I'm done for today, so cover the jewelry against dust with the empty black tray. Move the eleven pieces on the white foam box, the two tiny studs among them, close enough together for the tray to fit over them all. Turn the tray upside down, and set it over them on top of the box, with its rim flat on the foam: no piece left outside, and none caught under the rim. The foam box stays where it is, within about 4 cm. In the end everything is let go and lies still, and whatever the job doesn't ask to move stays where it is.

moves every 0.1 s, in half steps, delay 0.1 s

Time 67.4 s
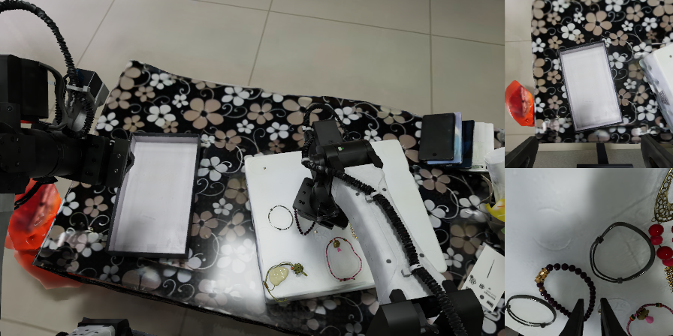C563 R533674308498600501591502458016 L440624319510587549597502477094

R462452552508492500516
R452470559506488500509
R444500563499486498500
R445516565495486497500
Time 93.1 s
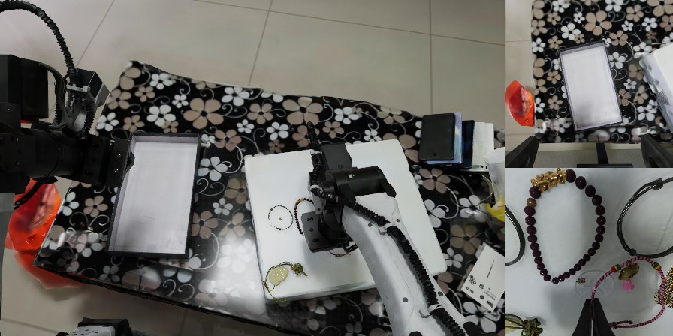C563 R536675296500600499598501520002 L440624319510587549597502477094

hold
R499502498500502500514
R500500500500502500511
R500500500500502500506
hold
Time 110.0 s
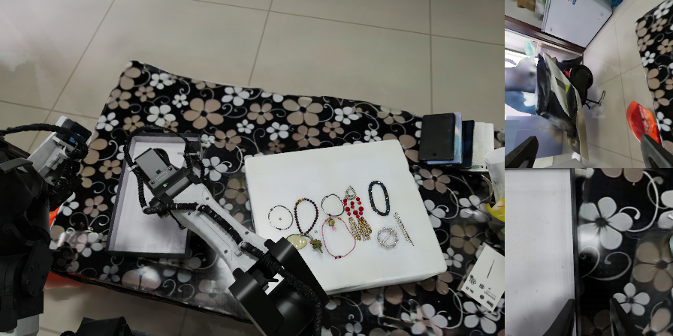C563 R469692330506589544600497494034 L412618319458534584550586490094

R477470498510492506500 L489484499507496504500
R477470498510492506500 L490484501509496504500
R477470498510492506500 L492484500509496504500
R479470497509492504500 L492484500509496504500
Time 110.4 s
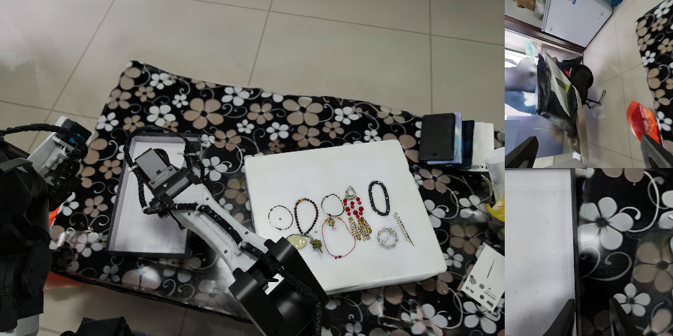C563 R469692330505589545600497494034 L412618319457534584550586490094

R478472496507492504500 L492484500509496504500
R481470497507494504500 L492484500509496504500
R483470498507496504500 L492484500509496504500
R485470500507496504500 L492486500509496504500
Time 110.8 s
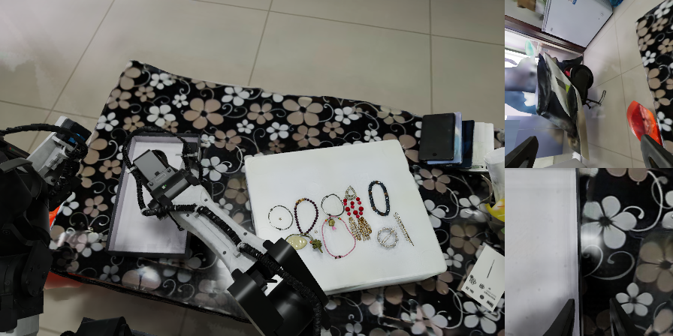C563 R468693329505589545600497496034 L412618319457534584550586490094

R485470500507496504500 L492486500509496504500
R485470500507496504500 L491486498507496502500
R485470500507496504500 L491484498507496502500
R485470500507496504500 L491486498507496502500
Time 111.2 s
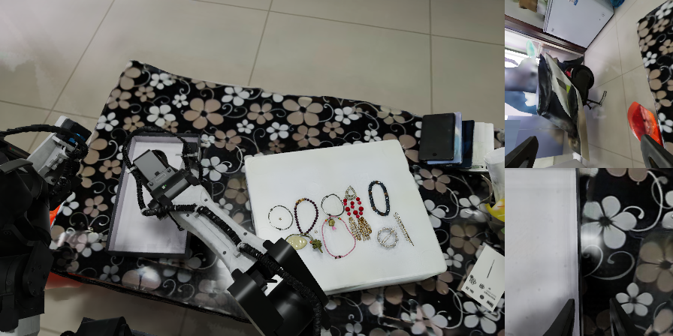C563 R468693329505589545600497496034 L412618319457533584550586491094

R485470500507496504500 L491486498507496502500
R490474501507496504500 L491486498507496502500
R495484503 L491486498505496503500
L491486498505496503500
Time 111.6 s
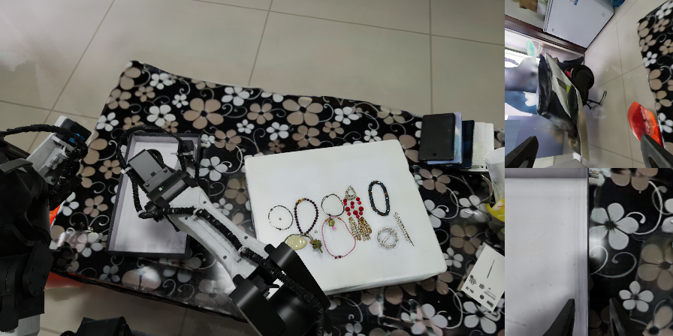C563 R466688329502588548600499497034 L412618319457533584549586492094

R502508501 L493488498505496503500
R504510499 L493488498505496503500
R504512499 L493488498505496503500
R504510499 L495488497505496503500
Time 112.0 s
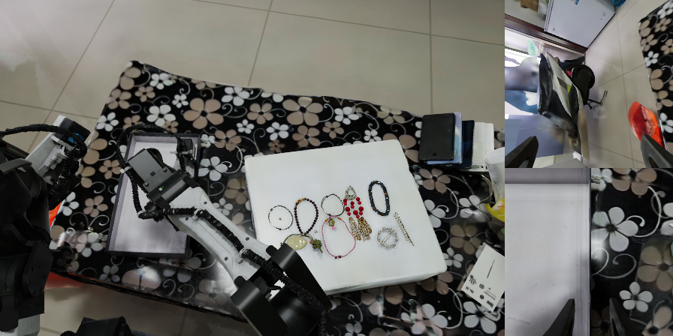C563 R466688330502587549600499498034 L411617319457532584549587492094

R502508499 L495488497
R502508499 L496490499
R502508501 L498492501
R502508501 L500492500
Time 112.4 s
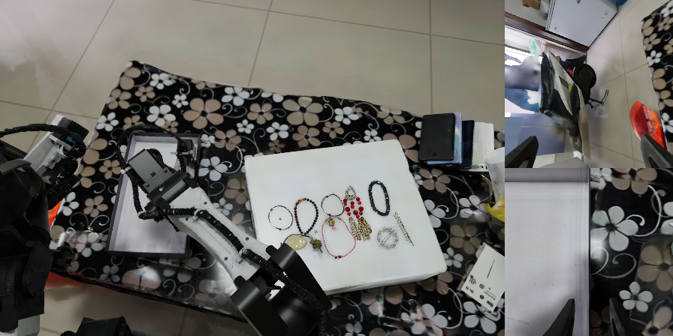C563 R466688329502587549600499498034 L411617319455531584549587493094

R502508499 L500494500
R502508499 L500494500
R502526499 L500494500
R502544499 L500494500
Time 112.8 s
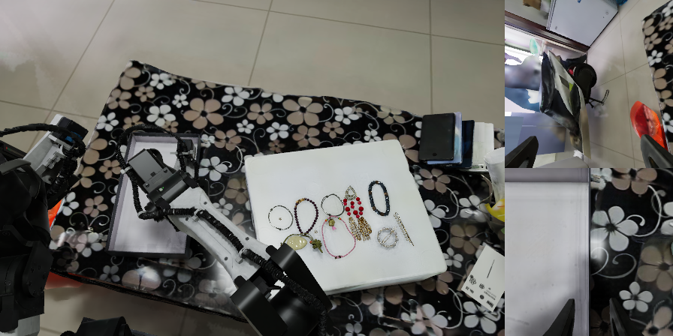C563 R466688330502587549600499498034 L411617319455531584549587494094

R504558499 L500494500
R501564502 L500494500
R499550504 L500494500
R497538505 L500494500
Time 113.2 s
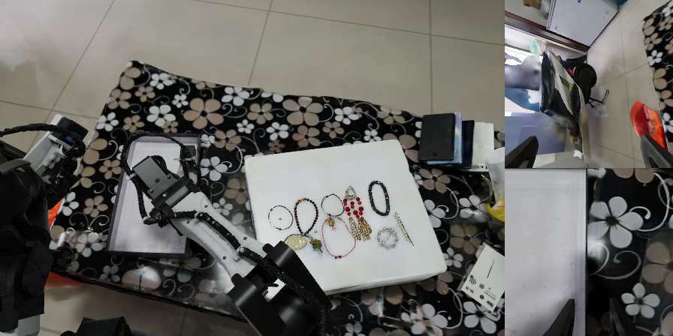C563 R466693329502587549600499498034 L411617319455531584549587494094

R499532504498502499491 L500496500
R502532501495502497491 L500496500
R504534499495502497482
R504534499495502497484
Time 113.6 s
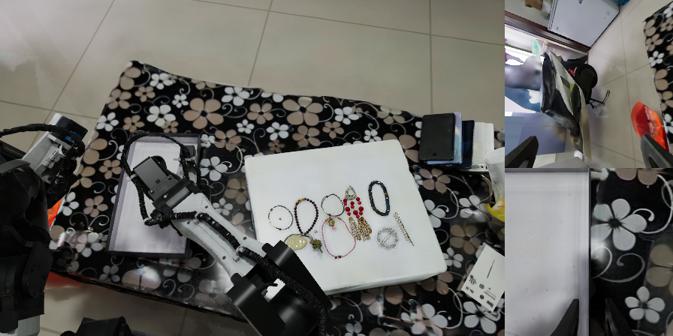C563 R466694330501587550600500498022 L411616319455530584548587495094

R504534499495502497487
R504534499495502495491
R504534499495502495495
R505534497495502495500
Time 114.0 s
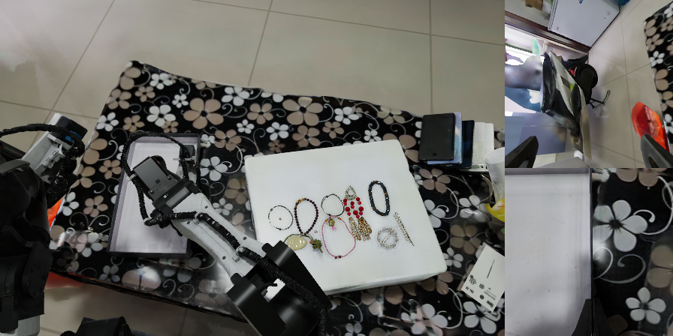C563 R466693330500586550600501498003 L411616319455530584548587495094

R505534497495502495500
R506534498495502495500
R503504497495502495499
R503474497495502495499
R504444499495502495499
R500452500
R500440500498504499499
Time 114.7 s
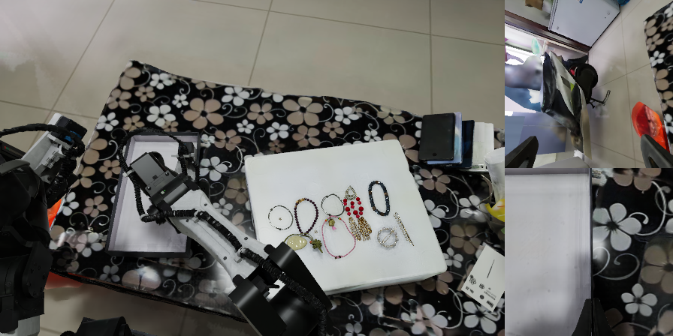C563 R466689330501587549600500498003 L410616319455530584548587495094

R503434497496506499499
R503414497496508501499
R501436498499508502499
R514444496497512503499
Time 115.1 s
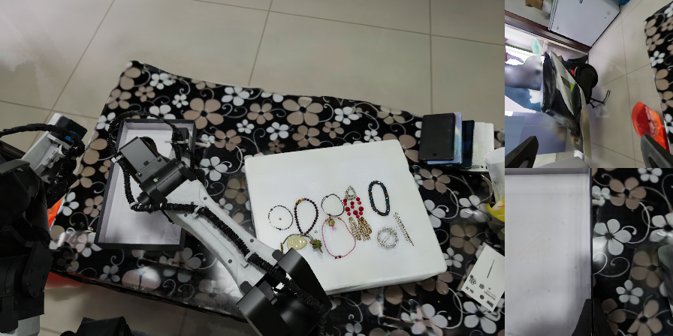C563 R464676331500586551600501498003 L410616319455530584548587495094

R527450491492516502499
R530426496495520505499
R545422504499524511499
R562436506498526509499
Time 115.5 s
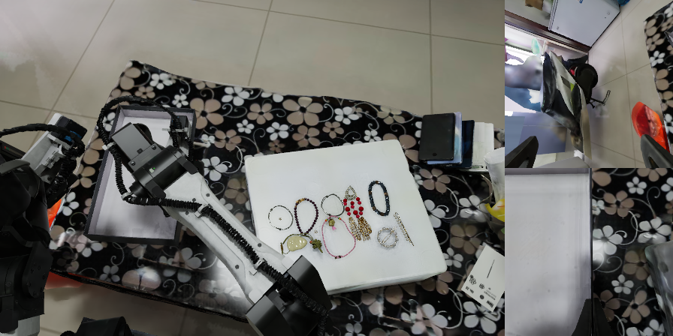C563 R465665330500586551600504494003 L410616319455530584548587495094

R585450506494526508499
R598440511499528511499 L521504509500510506500
R601426512504528515499 L542510518499518513500
R600426508505526519499 L556512524501524518500
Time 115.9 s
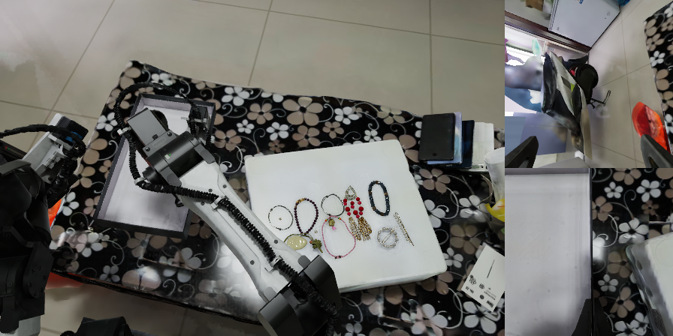C563 R476661332505587549599503484003 L412617319456530585547588494094

R564444508505518517499 L540506518502518516500
R560458509503516518499 L537500515505516517500
R561466510503516520499 L545498515505518519500
R573464511503518520499 L563502518506524521500
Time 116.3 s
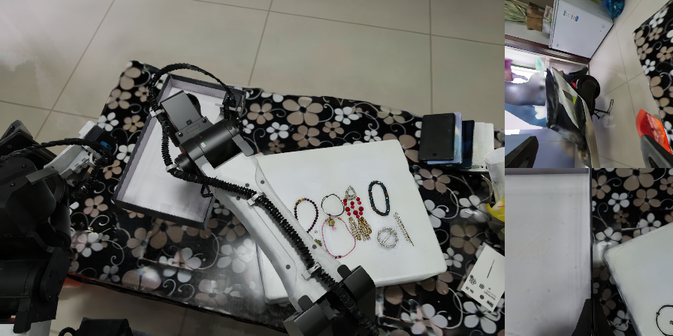C563 R488655333507587549597506475003 L420619322464527589539591488094

R556458516508516521499 L543500513505516517500
R556446522512516522499 L540500510505514517500
R555446520511516524499 L547498506507516519500
R567448519511518524499 L564504506508522523500
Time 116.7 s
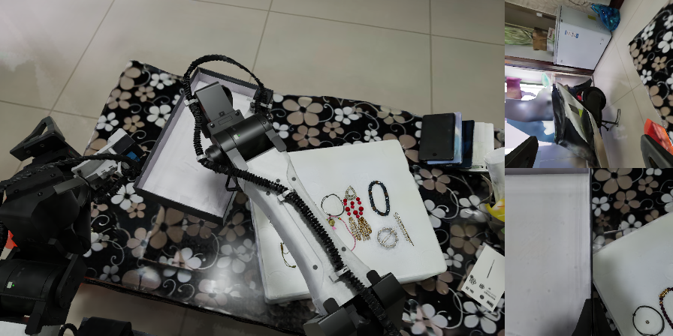C563 R499652334509587548594508468003 L428621324472523593528595485094

R554458516510514520499 L545502504507516517500
R556456516510514520499 L542500501509514516500
R554454516510514520499 L549500499509516518500
R565452520510514522499 L567506496510522520500
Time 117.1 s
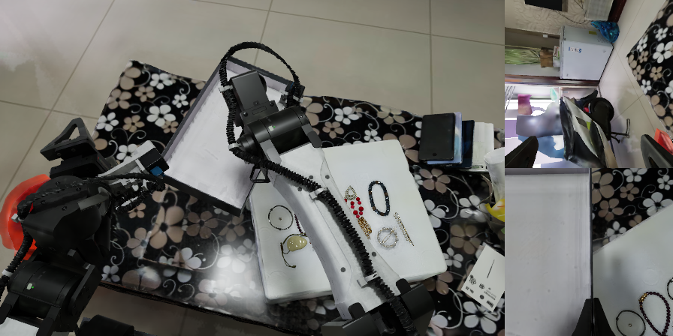C563 R510648335509587549591513460003 L438623325481518597518597485094

R554456516510512520499 L547502498508516514500
R530460511510506516499 L548502493510516516500
R501468504508500514499 L557504487513520517500
R488474503508498512499 L566508482512522520500
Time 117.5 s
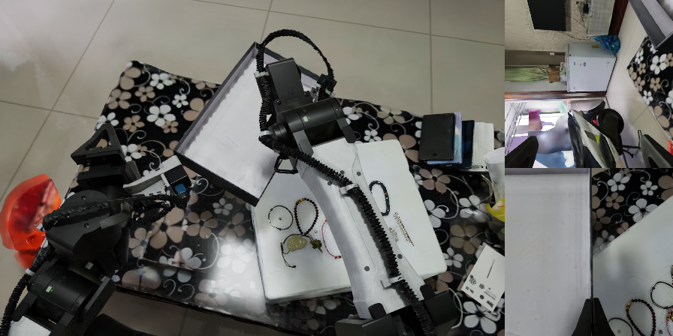C563 R520645337510586549587517453003 L447626324492514599507599487094

R488478503508498512499 L568510477512524522500
R489476505507498511499 L567508473516522521500
R489476505507498511499 L563508473515522519500
R489476505507498511499 L561510467515522519500
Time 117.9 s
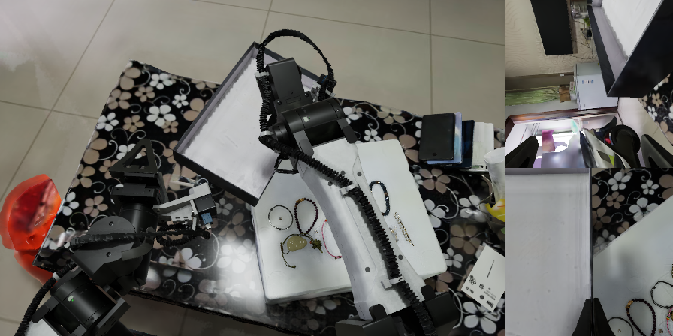C563 R520645337509587549587517453003 L460630319507509599495600492094

R489476505507498511499 L560508461517522518500
R489476505507498511499 L557510460517522516500
R491476505507498511499 L554514454519522516500
R493476506508500508499 L550514449519522516500
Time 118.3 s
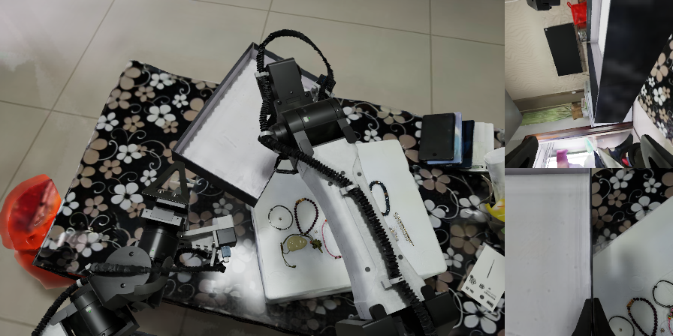C563 R519646337508587549587518454003 L471634312522503598484599500094

R495476505508500506499 L550514447519522516500
R498478507507500504499 L538500494513512509500
R498480507507500504499 L524490535509502504500
R500480508507500504499 L520486557
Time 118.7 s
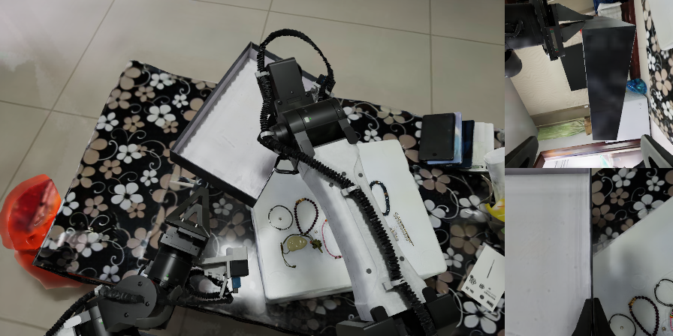C563 R518645337506587549587519454003 L479637306532498595478597510094

R500480508507500504499 L524486541504504499500
R500480508507502504499 L529470530507510494500
R498480507507502504499 L528458528508510490500
R498480507507500504499 L527460532506510492500
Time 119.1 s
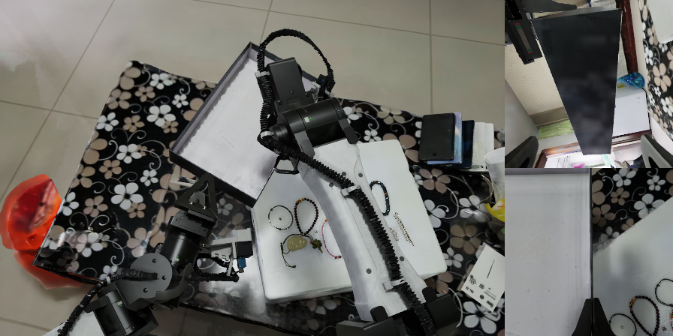C563 R518645337506587549587520455003 L480640313529500596474596508094

R500480508507500504499 L526464528506508492500
R500480508507502504499 L523472525505508495500
R498478507509502504499 L522470521504508493500
R498478507509500504499 L520468521505508495500
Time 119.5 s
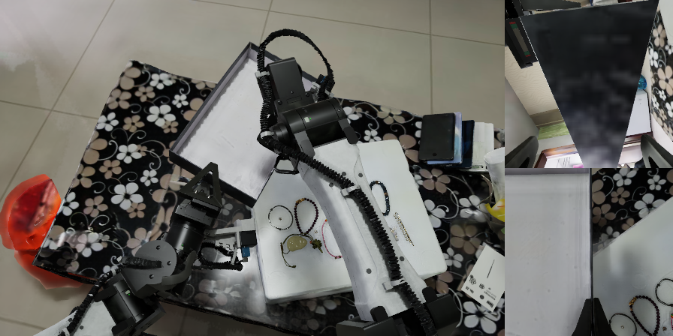C563 R518645337506587549587520455003 L481640317530499595474596509094

R500480508507502504499 L520470521505508495500
R502482508507502502499 L520474521503506495500
R500484508507502502499 L519476516503506495500
R500484508507502502499 L518474512503506495500
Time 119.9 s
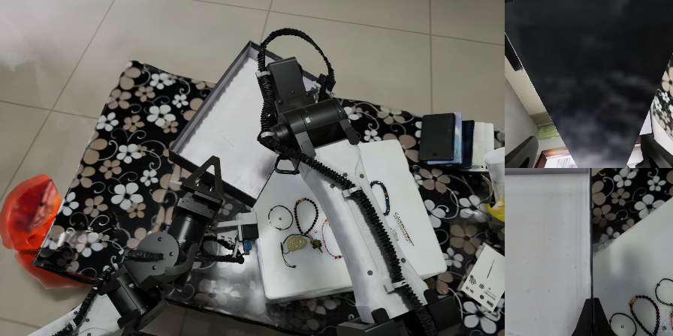C563 R518644337506587549587520455003 L482639320530499595475596509094

R500484508507502502499 L515474508503506495500
R500484508507502502499 L513476509503506495500
R502484508507502502499 L512478507503506495500
R502484508507502502499 L512480507503504495500
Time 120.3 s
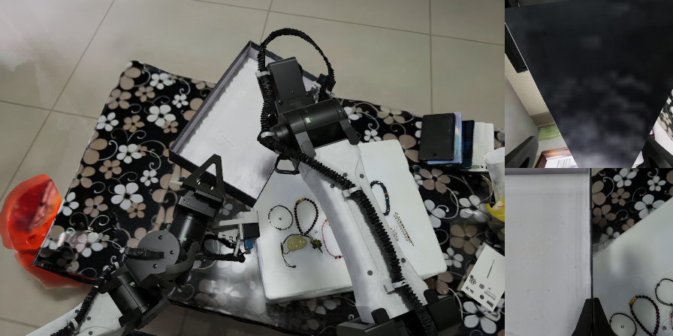C563 R518644337506587549587520455003 L483639320531499595475596509094

R500486508507502502499 L512480507503504495500
R500486506505502503499 L512480507501504496500
R502488506 L512482507
R502488506 L512482507
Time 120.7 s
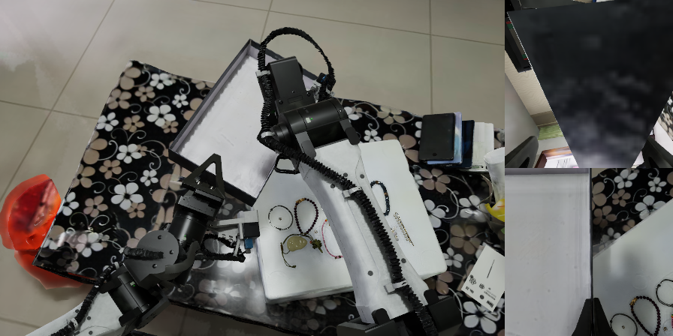C563 R518644337505586550587521455003 L483638320531498595476597510094

R501492504 L512484507
R499492504 L512482507
R499492504 L512482507
R501494504 L512482507
R501496504 L512484507
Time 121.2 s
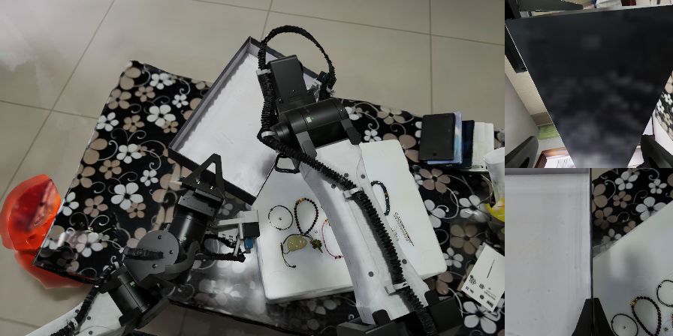C563 R518643337505586551587522455003 L483638320531498595476597510094

R501496504 L512484507
R501496502 L510488506
R501496502 L509494504
R501496502 L509494504
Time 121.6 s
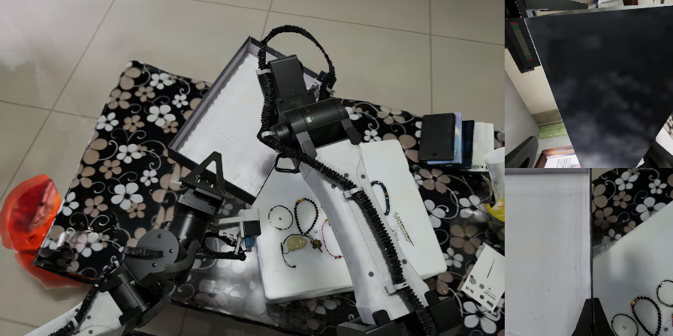C563 R518643337505586551587522455003 L483637321531497595477597511094

R501496502 L509494504
R501496502 L507494504
R501496502 L507494504
R501496502 L507496504
R501496502 L505500505
R499496502 L505500505
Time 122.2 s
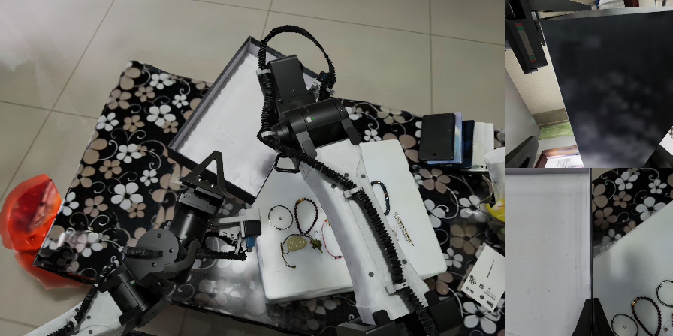C563 R518643337505586551587522455003 L484636321532497595477597511094

R499496502 L502514508500502500492
R499496502 L500526508500502500492
R499496502 L500524506499502498484
R499496502 L501520502500504500484
R499496502 L500516500498504501484
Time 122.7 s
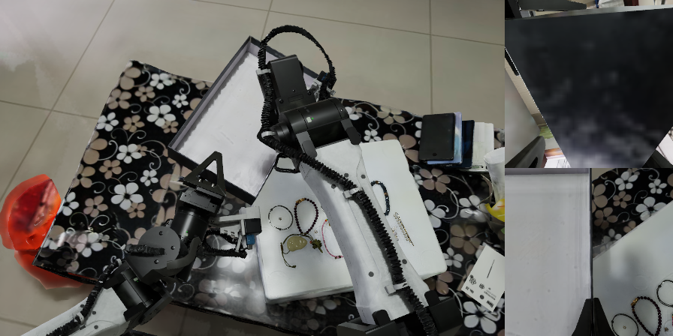C563 R518643337505586551587522455003 L484637322532496595477597511077

R501496502 L500514500498502501484
R501496502 L500518500498502501484
L501516498498502501484
R499506502 L503514497498504501484
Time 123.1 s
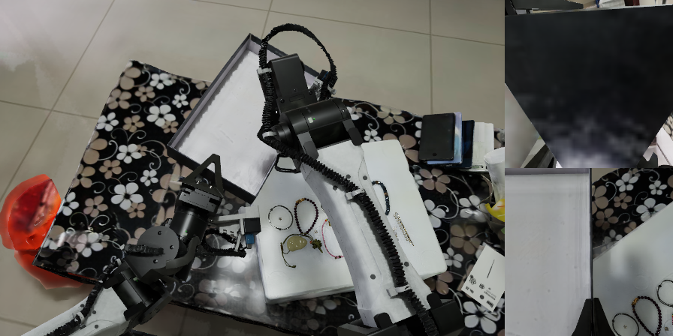C563 R518642337504585552586523455003 L483638322532496595477597511053

R499508502 L503512497498504501484
R499510504 L503508497499504498484
R499510504 L503508497499504498484
R499510504 L505510497498504501485
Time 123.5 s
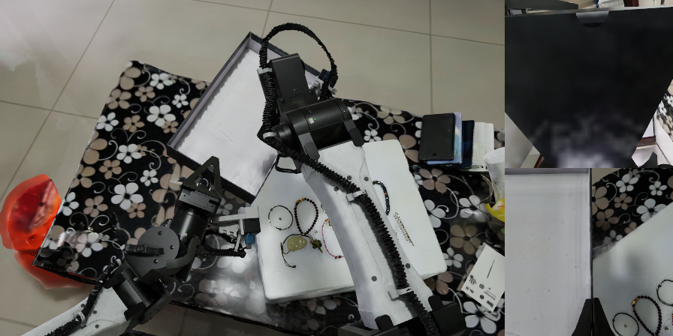C563 R518641337504585552586523455003 L483638322531496595477597511039

R499510504 L505510497498504501486
R499510504 L503510497498504501492
R499510504 L503510497498504501492
R499510504499500498529 L505510497498504501492
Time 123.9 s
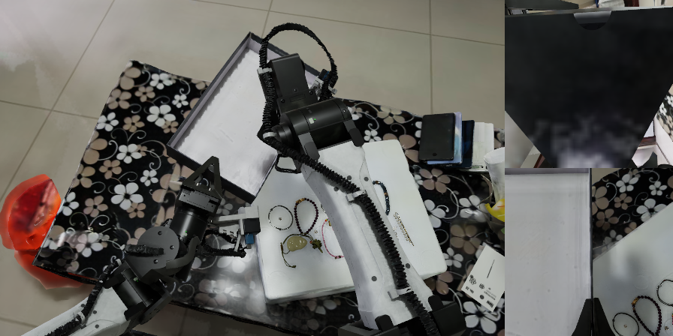C563 R518641337504585552586523455003 L483638322531496595477597511039

R499510504499500498529 L505510497
R501510502498500499519 L503510497
R505516497495500497500 L503504497
R504518493493500496500 L503502497
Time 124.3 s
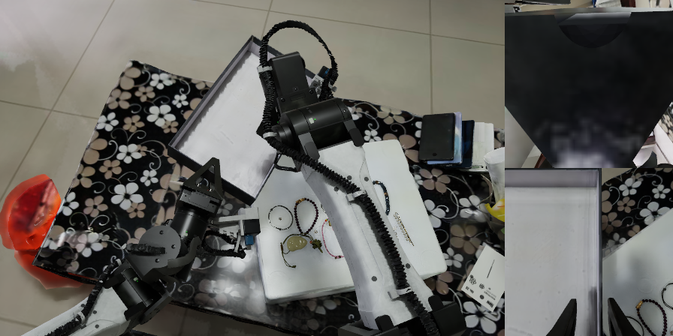C563 R517640339503583555586526456030 L483639322532498595476596510038

R504520491491498496500
R509494481490498494500
R514464474490498494500
R517446462488498495500
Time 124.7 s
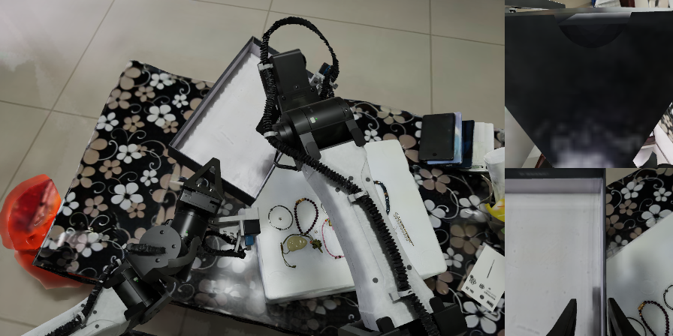C563 R517636339502581558585529457030 L483640322532499595475596510038

R542482447478496489540 L501498498
R566534437466492482540 L502492499503502495490
R580568435459490478540 L500488500504500493490
R587554425463488479526 L505484497501510489490
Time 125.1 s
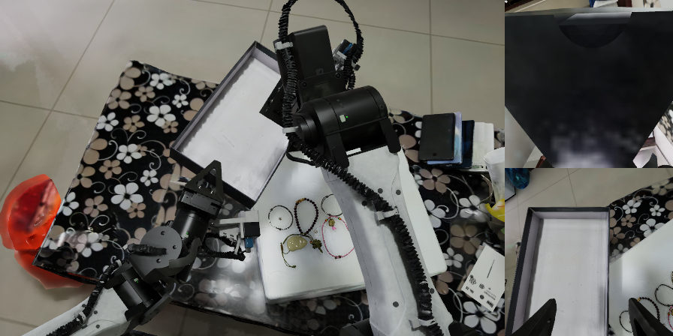C563 R522624337502579562585531458074 L484641322533500594474596509038

R583530417472484481515 L509480494500520484490
R573524418475482484500 L512478491499528480490
R571528417475480484500 L515476486496532478490
R569540417473480485500 L520478480494536479490
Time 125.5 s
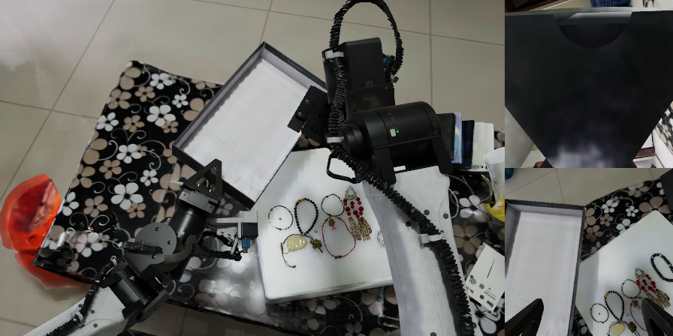C563 R535622328505581559588525458094 L485640322540499592480597510038

R563548421471480485500 L521480480494538479490
R562548421473480485500 L523482477492538479490
R561546419474478486500 L523480477492540479490
R557546418474478486500 L522478475494538479490
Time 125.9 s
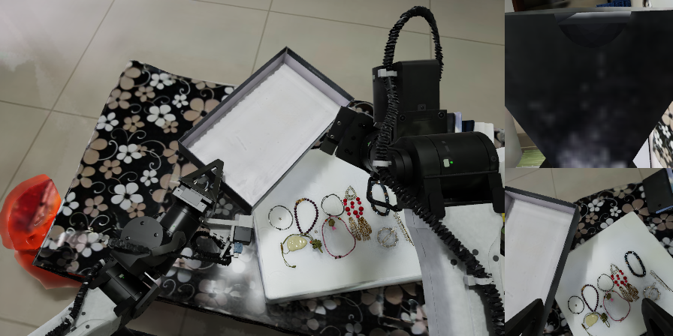C563 R546623319507582556590519462094 L486640321554499584489599508038

R557542418476478488500 L522476475494540479490
R556544416476478488500 L524472475496540476490
R553546419475478490500 L522470475496538478490
R553546419475478490500 L524468475498540476490
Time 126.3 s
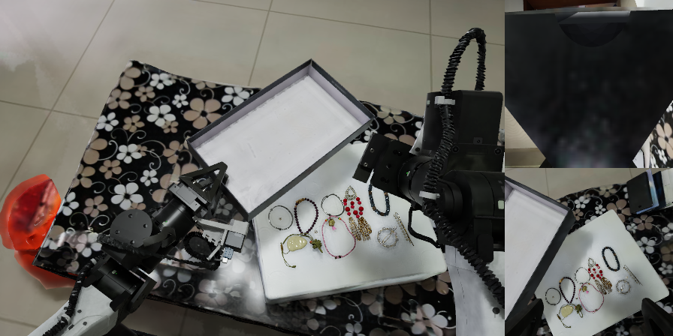C563 R557622309509582556593513465094 L488639319567499575498600503038

R551548420473476491500 L525468477498540476490
R545552420471476493500 L523466479498538478490
R544550418471476493500 L518466481474530459490
R544550416470476496500 L512464484449524443490
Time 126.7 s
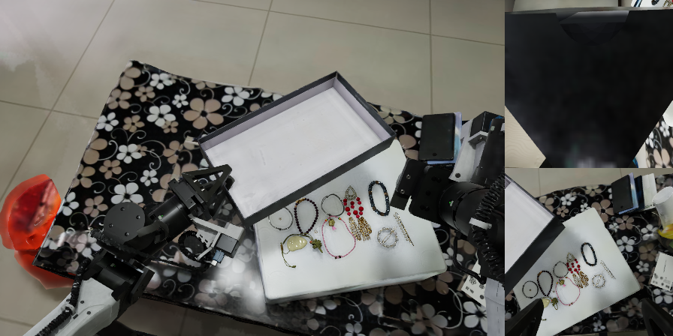C563 R568622300513582555595506469094 L491639317578496563508600496038

R540550417470476498500 L506466490437516436490
R516550438473478501500 L501472496413514424490
R491550459475478507500 L498474501395514412490
R478548473477482508500 L497478503379514404490
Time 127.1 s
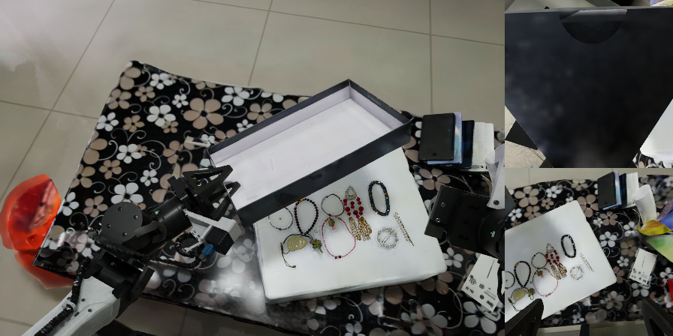C563 R577622292516583553596500472094 L492637315581494558533586462038

R479548477478486510500 L497478503371514400490
R481546476478490510500 L497480503368514397490
R481546476478490512500 L497480503366514395490
R481546476478492512500 L497480503364514396490
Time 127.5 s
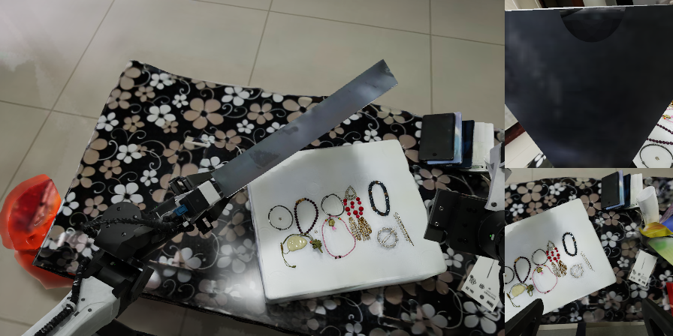C563 R577622291514583553597499476094 L492637315581493558557527423038

R483546476478492512500 L497480503364514396490
R484546478478492510500 L497480503364514396490
R484546478478492510500 L497480503366514395490
R484546478478494510500 L512486492391518426490
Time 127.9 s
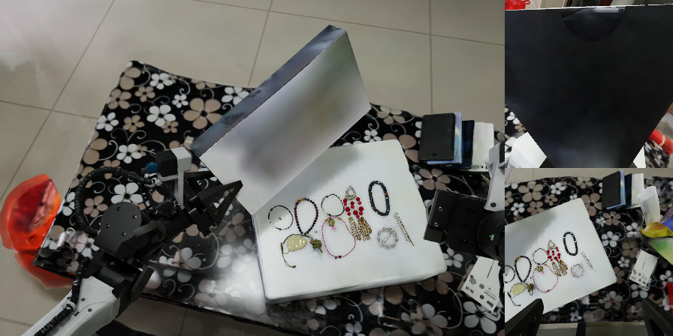C563 R576623291514584553597499476094 L492638315581494558547446430038

R484546478478494510500 L530494480417524454490
R484546478478494510500 L544498470440532477490
R485546477478494510500 L553498465451536488490
R485546477478494510500 L557494460459538493490
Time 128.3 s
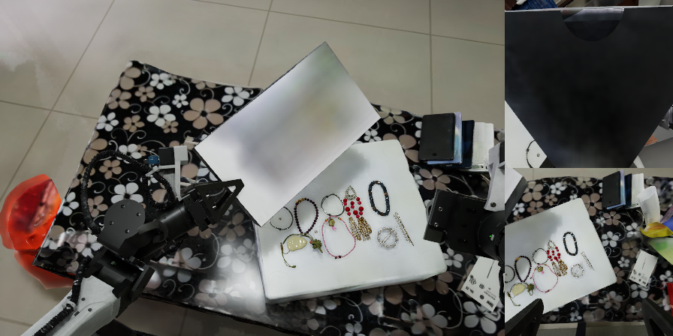C563 R576623291513584553597499476094 L495640313585500553525412459038

R486540479482494509500 L559498457461540494490
R487536483484494509500 L557504458462540496490
R488534485484494509500 L556506460462540498490
R488532485486494508500 L552508461464540497490
